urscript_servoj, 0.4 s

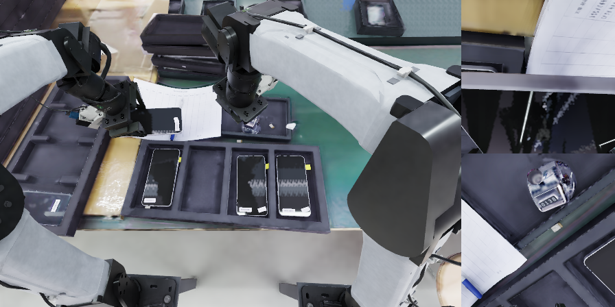R joints 33 117 106 -65 2 78, 380 14 139, 22 10 -97, -69 -69 -22, 26. L joints 11 104 81 -56 16 -92, 380 253 113, 23 -23 -94, 96 20 18, 76. Camera 50 2 551, 48 4 -88, 4 -100 -3
servoj([0.5838, 2.0436, 1.8553, -1.1397, 0.0373, 1.3695]) # right
rq_move(184) # right
servoj([0.1850, 1.8103, 1.4149, -0.9811, 0.2745, -1.5981]) # left
rq_move(44) # left

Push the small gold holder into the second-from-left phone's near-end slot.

servoj([0.5724, 2.1003, 1.8718, -1.1711, -0.0104, 1.1548]) # right
rq_move(183) # right
servoj([0.2927, 1.8668, 1.4783, -1.0311, 0.3155, -1.4485]) # left
rq_move(90) # left
